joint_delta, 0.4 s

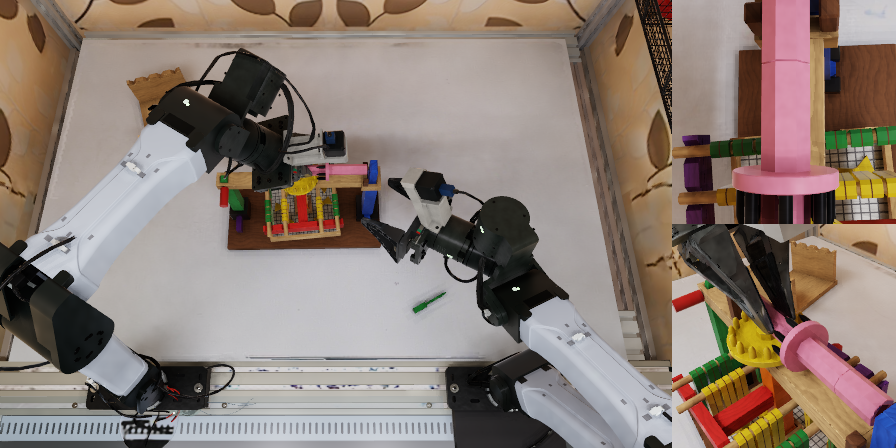R joints 24 59 24 21 -33 -2, 261 -86 217, 52 84 -19, 84 -54 -9, 75. L joints -32 103 95 -58 20 55, 327 32 201, 14 -50 -86, -99 -2 -15, 16. Camera 7 -18 856, 33 0 -94, 0 -100 0

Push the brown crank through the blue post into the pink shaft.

R500500500500500500499 L513490488494500510484
